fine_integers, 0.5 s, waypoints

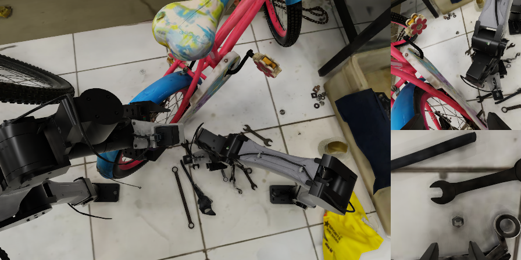R 130 -49 43, -9 24 -97, 98 21 -4, 32. L 167 69 424, 28 -69 -67, -94 -7 -33, 66. Camera 64 10 881, 21 -1 -98, 1 -100 1
13010,-4913,4300,-18397,-22609,-1906,3186,16708,6851,42354,17916,-19213,10990,6569

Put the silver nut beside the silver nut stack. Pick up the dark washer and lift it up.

13434,-3792,4879,-18050,-22784,-2400,3328,21255,11084,45428,19385,-16896,11674,6734
